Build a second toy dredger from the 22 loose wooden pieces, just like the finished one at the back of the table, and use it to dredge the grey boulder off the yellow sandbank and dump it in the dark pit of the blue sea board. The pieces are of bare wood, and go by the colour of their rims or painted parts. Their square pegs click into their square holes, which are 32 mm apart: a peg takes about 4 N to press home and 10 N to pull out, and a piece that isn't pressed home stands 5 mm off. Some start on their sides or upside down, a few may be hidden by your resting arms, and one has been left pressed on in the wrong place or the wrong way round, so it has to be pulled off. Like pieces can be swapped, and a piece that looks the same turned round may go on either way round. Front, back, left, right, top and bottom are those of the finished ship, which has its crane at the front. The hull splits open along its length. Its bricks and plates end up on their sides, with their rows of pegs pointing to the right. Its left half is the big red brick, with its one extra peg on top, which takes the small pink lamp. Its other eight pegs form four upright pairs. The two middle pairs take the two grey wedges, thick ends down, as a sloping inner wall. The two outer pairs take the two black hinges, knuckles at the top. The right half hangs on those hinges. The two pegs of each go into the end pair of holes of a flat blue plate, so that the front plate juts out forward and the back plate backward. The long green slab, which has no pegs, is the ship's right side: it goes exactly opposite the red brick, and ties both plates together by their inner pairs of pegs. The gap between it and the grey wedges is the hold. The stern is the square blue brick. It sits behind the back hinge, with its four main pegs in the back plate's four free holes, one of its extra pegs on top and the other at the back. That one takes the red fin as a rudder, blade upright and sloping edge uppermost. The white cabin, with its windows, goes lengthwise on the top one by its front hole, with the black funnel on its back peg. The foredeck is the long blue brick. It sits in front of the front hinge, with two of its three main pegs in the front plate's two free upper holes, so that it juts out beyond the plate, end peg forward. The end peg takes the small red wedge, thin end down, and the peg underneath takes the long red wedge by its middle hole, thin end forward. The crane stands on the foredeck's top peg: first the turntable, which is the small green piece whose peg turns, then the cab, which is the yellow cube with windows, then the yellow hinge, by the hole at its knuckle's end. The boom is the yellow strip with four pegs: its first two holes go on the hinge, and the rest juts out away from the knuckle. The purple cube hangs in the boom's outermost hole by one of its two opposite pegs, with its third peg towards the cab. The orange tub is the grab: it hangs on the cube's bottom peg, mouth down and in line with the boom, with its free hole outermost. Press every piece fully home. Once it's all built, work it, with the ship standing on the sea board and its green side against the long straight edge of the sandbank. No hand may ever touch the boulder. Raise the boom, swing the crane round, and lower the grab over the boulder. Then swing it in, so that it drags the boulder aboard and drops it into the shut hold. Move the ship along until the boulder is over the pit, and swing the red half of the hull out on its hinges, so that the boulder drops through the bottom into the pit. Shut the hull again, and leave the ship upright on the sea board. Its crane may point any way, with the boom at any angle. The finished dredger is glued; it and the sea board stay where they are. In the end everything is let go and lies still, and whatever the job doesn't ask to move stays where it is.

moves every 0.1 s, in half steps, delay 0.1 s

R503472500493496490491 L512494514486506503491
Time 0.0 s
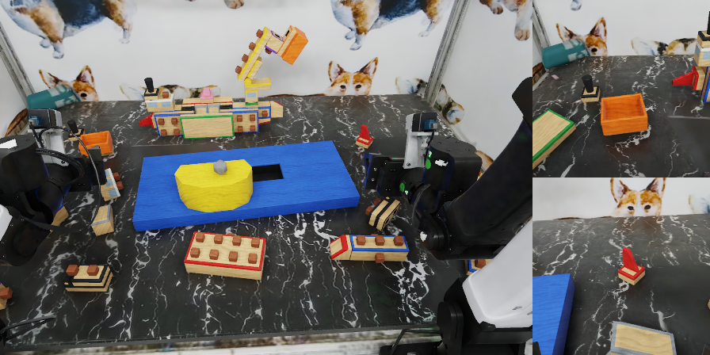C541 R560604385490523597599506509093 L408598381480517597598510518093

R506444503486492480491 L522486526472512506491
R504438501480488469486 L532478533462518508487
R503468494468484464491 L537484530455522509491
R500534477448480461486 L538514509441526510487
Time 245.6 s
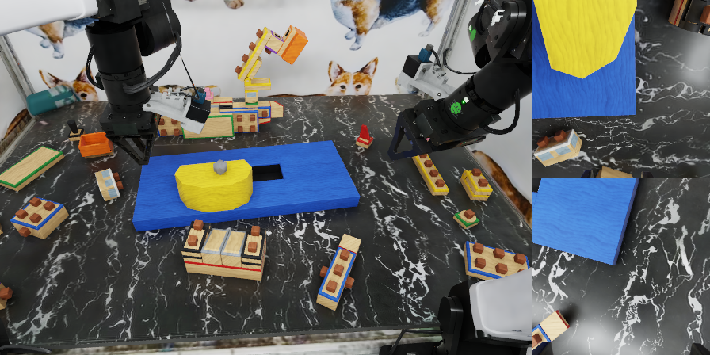C541 R557585363471589535590513542079 L447586364499600498514498401027

L444488524500496500500
L435490521499494501500
L420488528500490500500
L438490524500492500500
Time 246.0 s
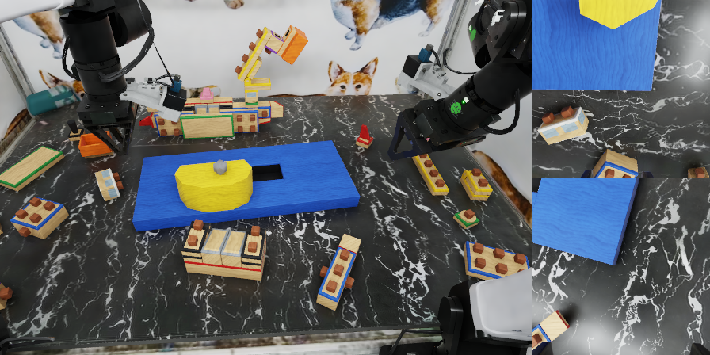C541 R557585363471589535590513542079 L438585367499600497519498402027

L440492519500494500500
L435494515500494500500
L421494518500490500500
L407494519503486500500
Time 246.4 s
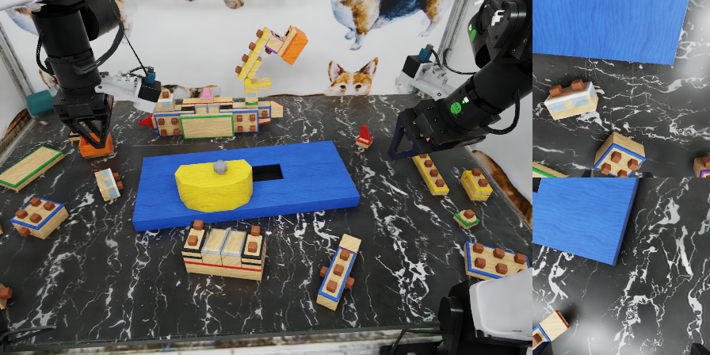C541 R557585363471589535590513542079 L425585371499600497529497404027

L410498516503488500500
L413500513503490500500
L442500511
L439502508503494500500
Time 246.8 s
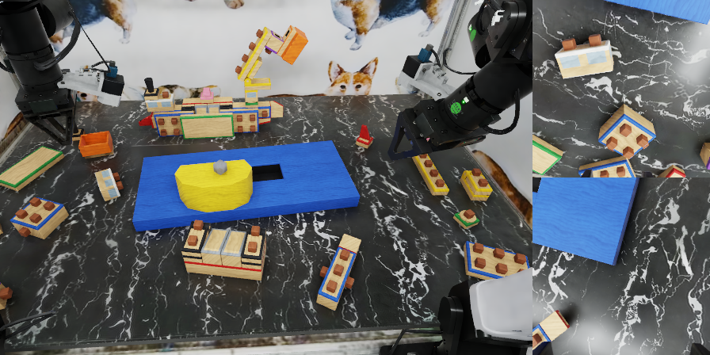C541 R557585363471589535590513542079 L412585372499600496537497407027

L434506508503494500500
L418508507503490500500
L405512503503486500500
L408516500503488500500
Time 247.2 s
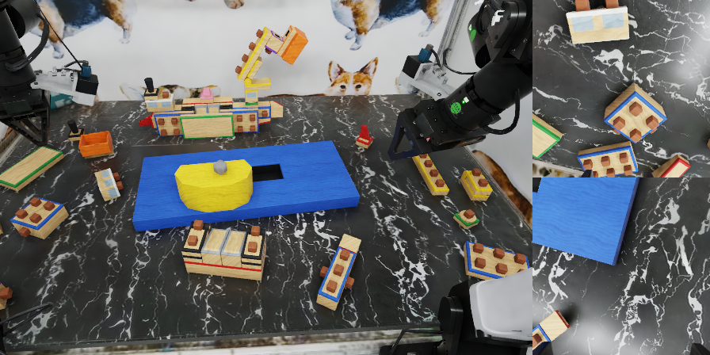C541 R557585363471589535590513542079 L401586372500600496544497411027

L412518496503490500500
L443516498
L442522494503496500500
L438526490503494500500
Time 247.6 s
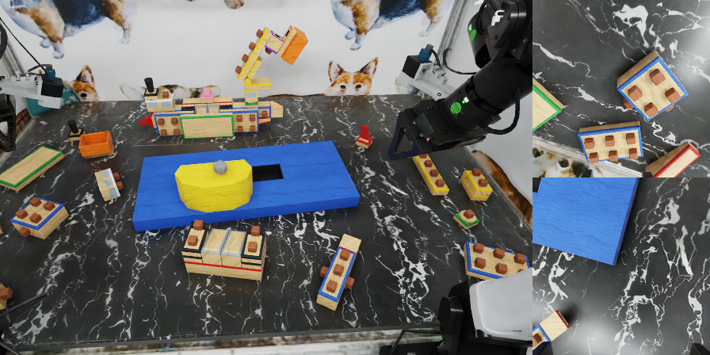C541 R557585363471589535590513542079 L389589371500600497551497414027

L423530484503490500500
L439516491504494501500
L443522490504494501500
L443532487504496501500
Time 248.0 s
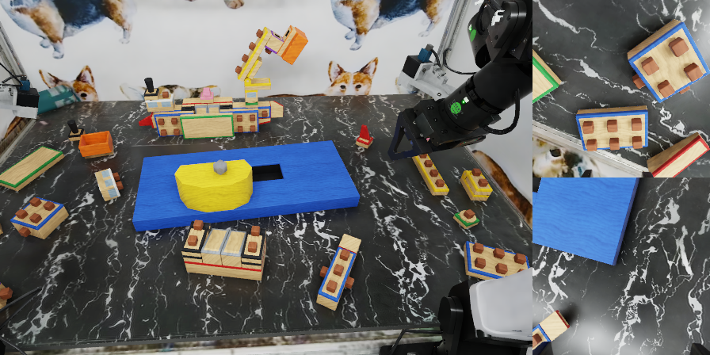C541 R557585363471589535590513542079 L379592368501600497557497418027

L439542480503494500500
L443530484504494501500
L460530492506498503500
L476532496506502503500
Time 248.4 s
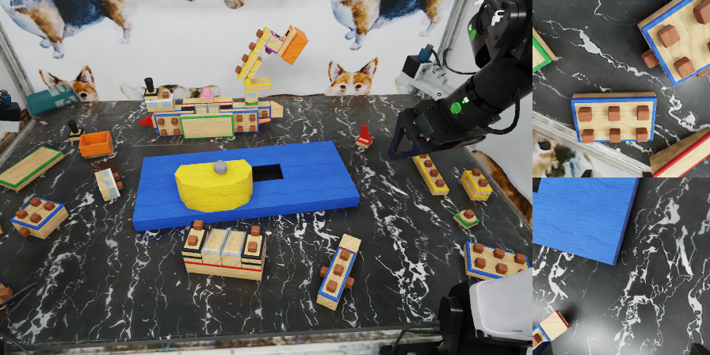C541 R557585363471589535590513542079 L371598364501600496562496422027

L481534493
L479526496506500503500
L479516499507500504500
L482512499507500504500
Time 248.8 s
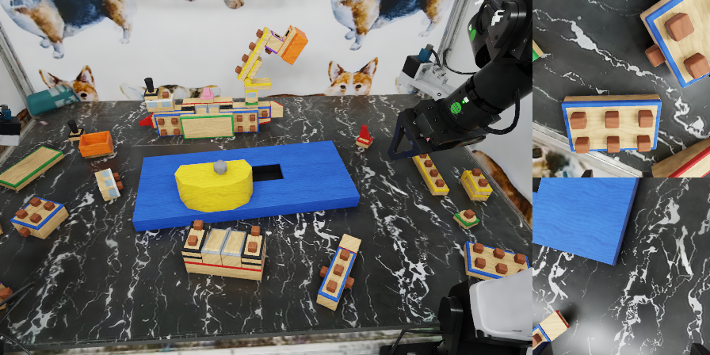C541 R557585363471589535590513542079 L370604362502600495563495422027

L484510499506500503500
L484508496506500503500
L484508496506500503500
L487508496
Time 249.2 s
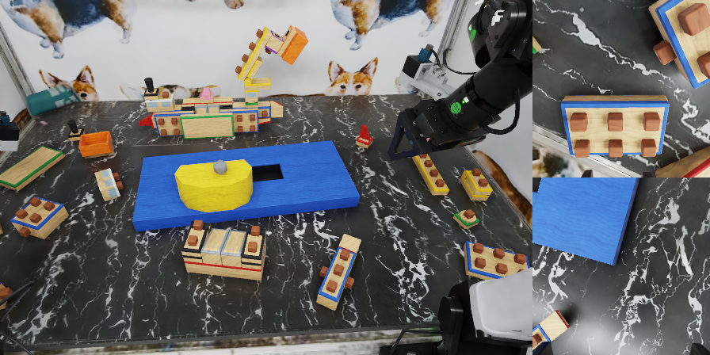C541 R557585363471589535590513542079 L368607361502600495564495423027

L490502499506502503500
L490496502506502503500
L492494500506502503500
L493494499
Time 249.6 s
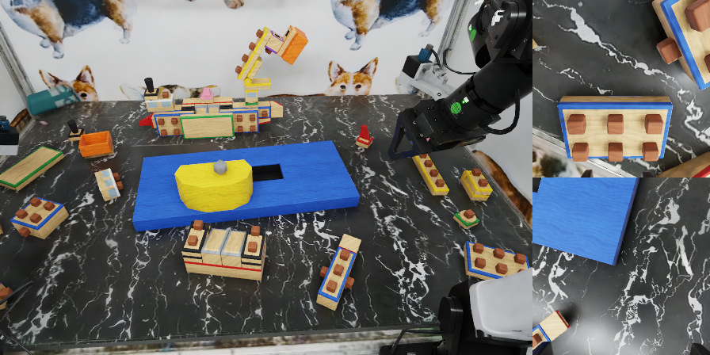C541 R557585363471589535590513542079 L368608361501600496564496423027

L493494499
L494492500
L494492500
L494492500
L494492500
L494492500
L496492499
L496492499
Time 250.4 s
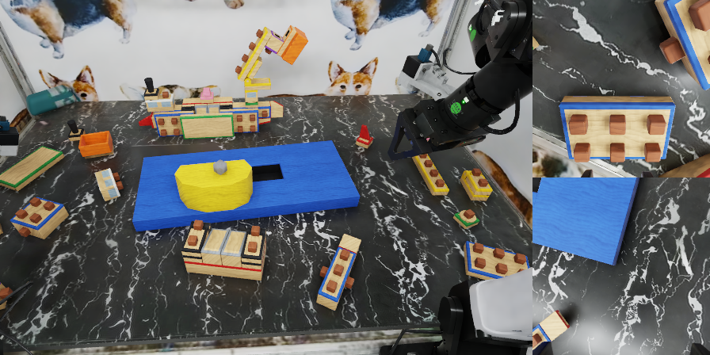C541 R557585363471589535590513542079 L367608361501600496563496423027

L497490497
L497490500
L497490500
L499490501
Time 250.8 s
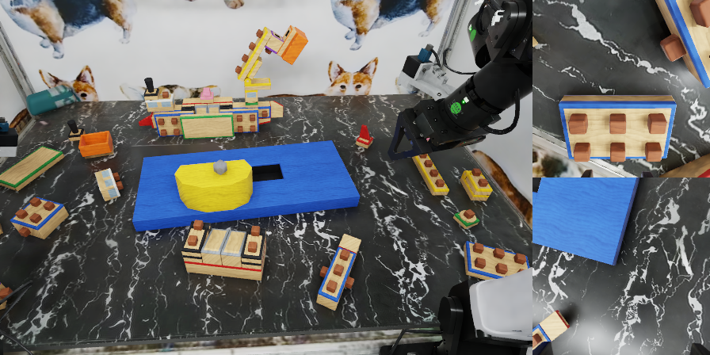C541 R557585363471589535590513542079 L367608361501600497563497423027

L500490500
L500488500
L499488499
L500490500
L500490500
L500488500
L500488500
L500488500
L500488500
L497512500
L496532499
L493546499501502501500
L493534504
L492530509
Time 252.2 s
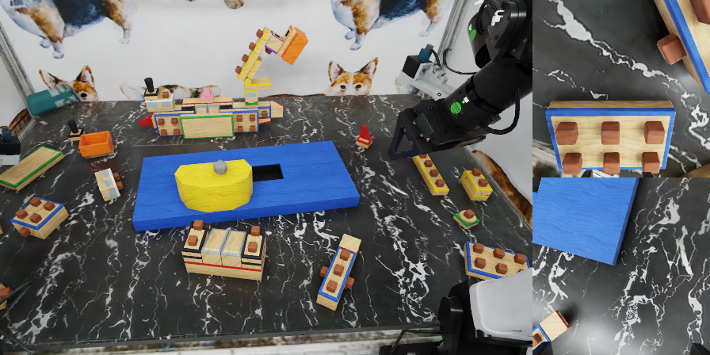C541 R557585363471589535590513542079 L367613360501600497563497422027

L493532507
L496534504
L496532504
L496530504
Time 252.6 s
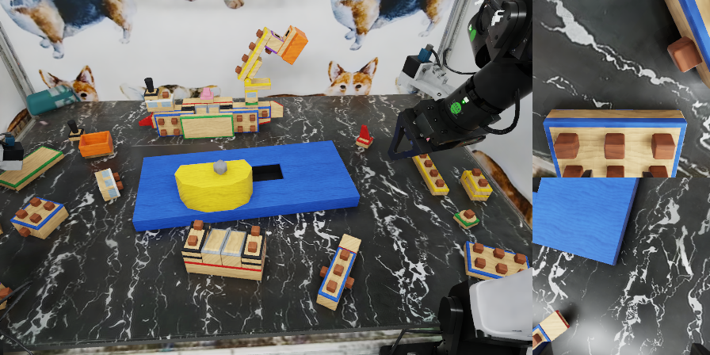C541 R557585363471589535590513542079 L367616360500600499563499422027

L497534503
L499536501
L499534501
L500530500
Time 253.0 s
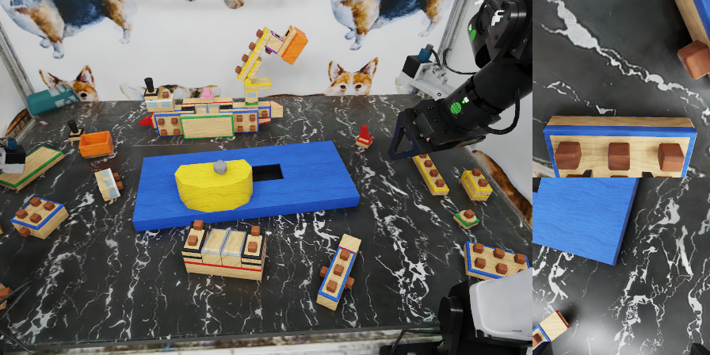C541 R557585363471589535590513542079 L367618361499600499563500422027

L500526500
L500524500
L500522500
L501522499
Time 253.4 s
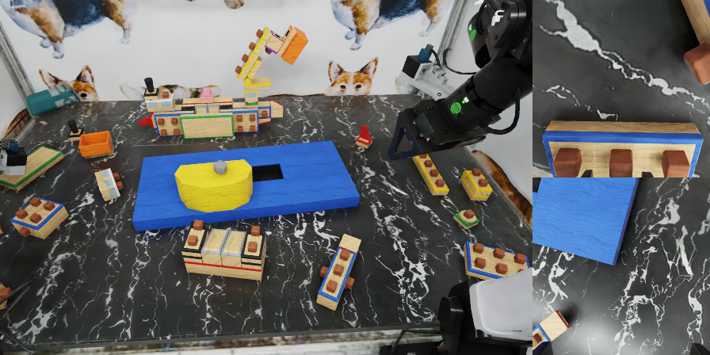C541 R557585363471589535590513542079 L366619361499600500563501422027

L500520497
L501520496
L501520496
L501520496
L503520497
L503520497
L503516497
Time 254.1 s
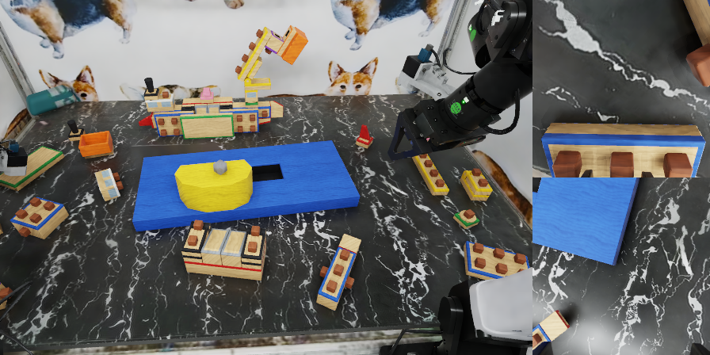C541 R557585363471589535590513542079 L366620361499600499563500422027

L501512499
L501512499
L501512499
L501512499
L501512499
L501512499
L501510499
L501506499
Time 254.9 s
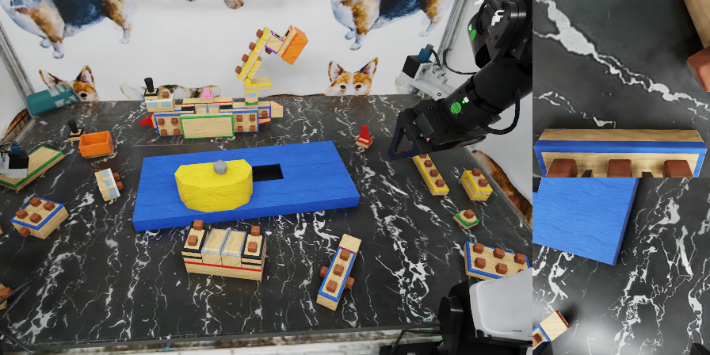C541 R557585363471589535590513542079 L367621361500600498563499422027

hold
hold
L500502500500500500473
L500502500500500500473
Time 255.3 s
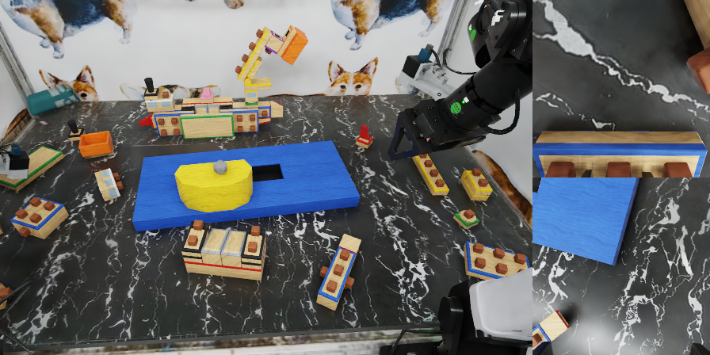C541 R557585363471589535590513542079 L367621361500600498563499422013

L500502500500500500488
L500502500500500500487
L500502500500500500487
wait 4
L500490500
L500478500
L500458500
L500438500
L504418504500486500490
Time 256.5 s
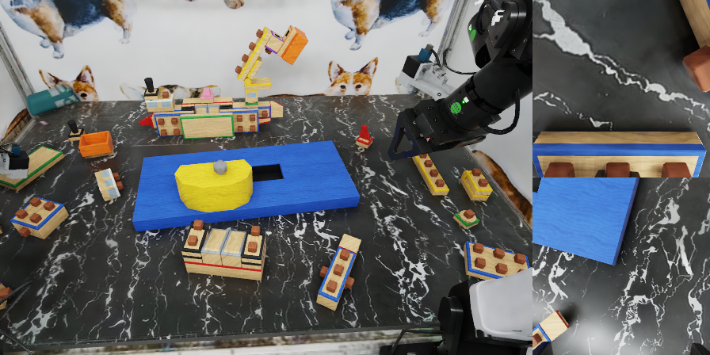C541 R557585363471589535590513542079 L367619361500600497562498422013

L510406507503470500490
L518414504500456500490
L527424501500446500490
L531436499500442500490
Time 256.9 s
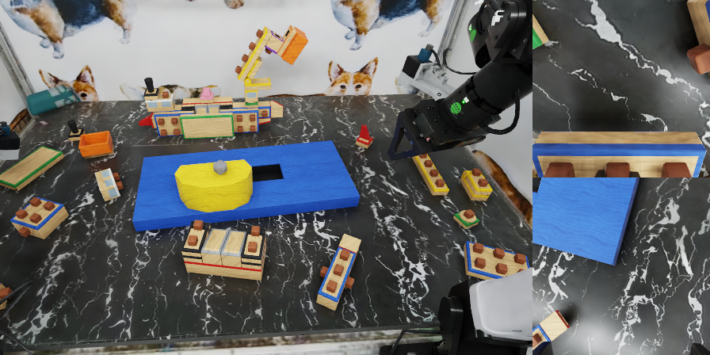C541 R557585363471589535590513542079 L367610363501600497576497435013

L534442499501440501490
L530444501504438501490
L527444504506438503490
L524444507506436503490
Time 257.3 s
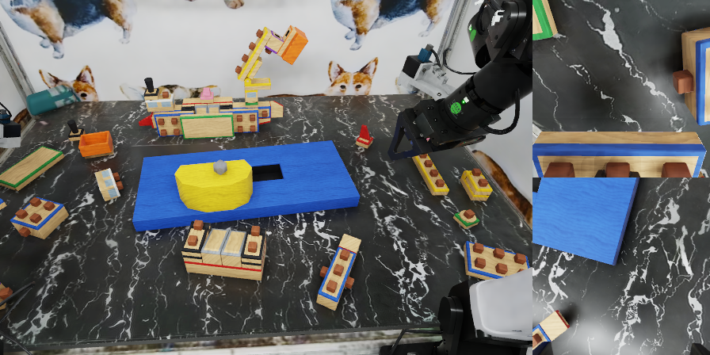C541 R557585363471589535590513542079 L371608362502600495589496455013

L526448508506438503490
L526450508506438503490
L527452507504436504490
L527452507506436506490
